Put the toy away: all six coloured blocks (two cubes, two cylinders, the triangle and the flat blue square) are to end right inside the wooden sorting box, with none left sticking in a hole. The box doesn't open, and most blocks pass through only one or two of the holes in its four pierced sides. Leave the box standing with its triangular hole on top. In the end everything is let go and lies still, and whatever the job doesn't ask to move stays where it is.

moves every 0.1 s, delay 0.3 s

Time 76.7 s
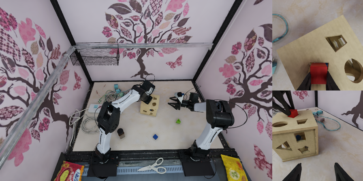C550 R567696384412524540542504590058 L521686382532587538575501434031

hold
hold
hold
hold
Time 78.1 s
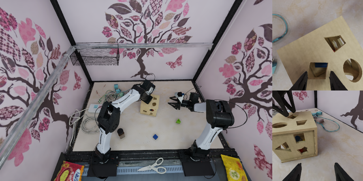C550 R567695385412522542543502590058 L522684382532587538575501434039

R471497504505485513500 L504498457487501507512
R473493506507487510500 L504507450485500508500
R476493506506490507500 L501512450484500509500
R480498505504493505500 L500515451485499509500
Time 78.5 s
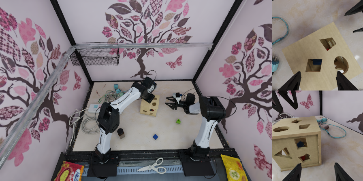C550 R561697386407511535535506593058 L523678381532587537575500434060

R484503504502496503500 L500515453486498509500
R487506504 L501517455487498509500
R492506504 L500522454487499510500
R495507505 L499526455487499511500
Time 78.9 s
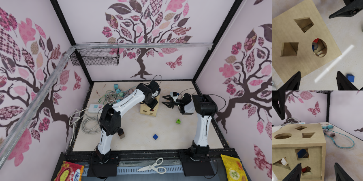C550 R553696388403501524524503597058 L527680365526594522573496432061

R498508505 L497530456487499512500
R498509505 L496533454487499514500
R498509505 L495534454487499514500
R498509505 L494533454488499514500
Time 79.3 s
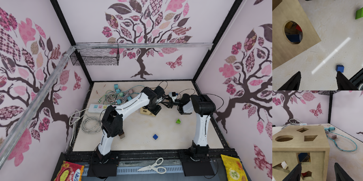C550 R551695387402499522522501598058 L530683352520597513572494431061

R498508503 L493532454489500515500
R499504502 L493531455490500516500
L493530457490500516500
R500499502 L490523468492499513500
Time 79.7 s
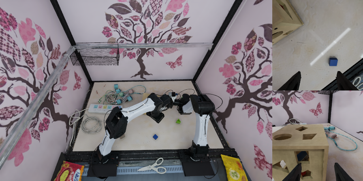C550 R550697388402499522522502598058 L533691339511599503572494430061

L488520474494499512500
L488517478495499511500
L488519478495499511500
L487520479495499511500
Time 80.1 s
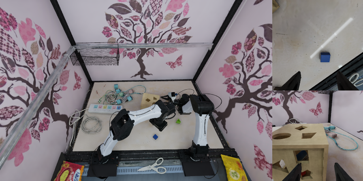C550 R550697388402499522522503598058 L536698328502600496570496429061

L487517480496499510500
L486515483496499510500
L485512487496499509500
L485514489497499509500
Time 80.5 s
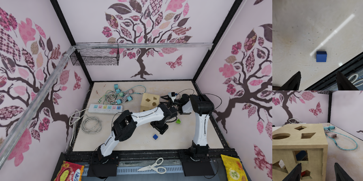C550 R550697388402499522522503597058 L537702324498600494570497429061

L485514490497499509500
L485514489497500508500
L485516489497500508500
L485514490497500508500
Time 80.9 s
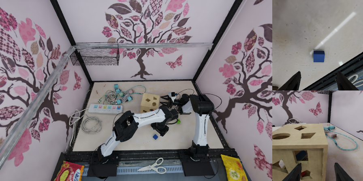C550 R550697388402499522522503597058 L537704322496600493570498429061

L486511492498499507500
L487509493498499507500
L487508494498499506500
L487508494498500506500
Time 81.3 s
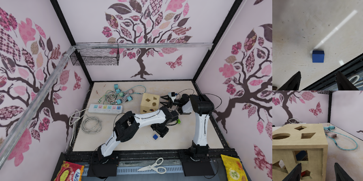C550 R550697388402499522522503597058 L536706321494600492570499428061

L487508494498500506500
L488507494498500506500
L491504496499500504500
L493502497499500503500
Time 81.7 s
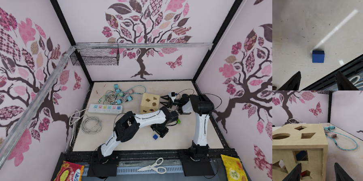C550 R550697388402499522522503597058 L536706320493599492570499429061

L495500499
L497499500
hold
hold
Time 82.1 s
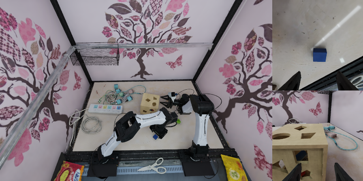C550 R550697388402499522522503597058 L534708319489599490570501429061

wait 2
R498500500 L501503501
R497500501 L502507501500501500500
R493499502 L504516502500502500500
R492499503 L506522502500503500500
R493499504 L507523503501503499500
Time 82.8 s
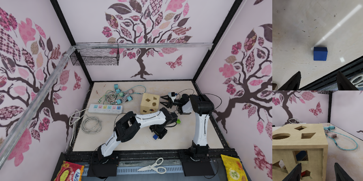C550 R550697388402499522522503598058 L533708319488599490570501429061

R494499505 L508520503501504499500
R495499506 L509516504501503498500
R495500506 L509514504502503497500
R495500505 L509513504502503497500
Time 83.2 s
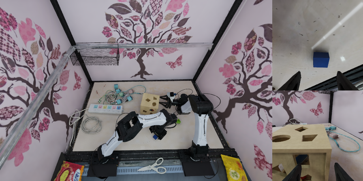C550 R547697388402499521521503598058 L533713319486598489570502428061

R497501504 L508509503502503497500
R496501503 L507509503501503498500
R494501503 L506510503
R494501503 L505510502
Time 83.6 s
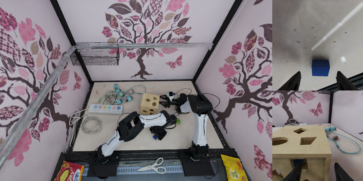C550 R546697389402499521521502598058 L534717319487599489569501428061

R494501503 L505507502
R496500503 L505504502
R498501503 L505503502
R499501503 L504503502
